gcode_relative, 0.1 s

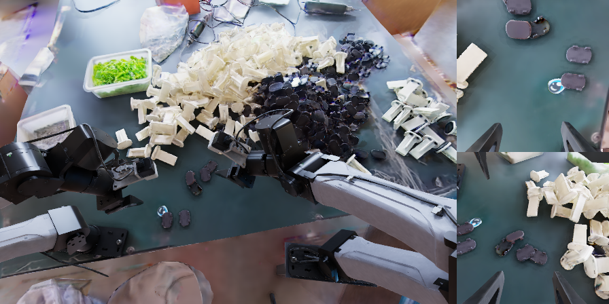R 202 -33 114, 22 80 -56, 97 -22 7, 56. L 117 178 96, 18 -33 -92, -92 -39 -4, 63. Camera -50 -91 632, 48 8 -87, 9 -99 -4

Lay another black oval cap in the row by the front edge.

T1 G91 G1 X-6.7 Y9.5 Z-3.3 A-1.2 B2.2 C-3.1 S56.9
T2 G91 G1 X5.8 Y8.5 Z3.5 A-1.3 B-0.6 C1.9 S63.4
